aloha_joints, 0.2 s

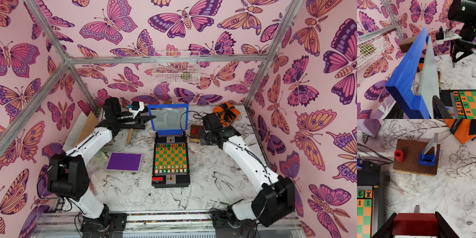R joints 22 82 73 -54 10 18, 333 -202 192, 49 1 -87, 2 -100 0, 48. L joints -11 100 76 12 65 29, 415 72 306, 23 -97 -8, -93 -20 -29, 36. Camera -93 -46 888, 63 -1 -78, -2 -100 -1
[-0.190, 1.740, 1.320, 0.204, 1.133, 0.498, 0.39, 0.387, 1.432, 1.273, -0.945, 0.180, 0.318, 0.52]

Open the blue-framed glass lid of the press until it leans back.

[-0.159, 1.883, 1.486, 0.183, 1.119, 0.336, 0.39, 0.387, 1.432, 1.273, -0.945, 0.180, 0.318, 0.39]
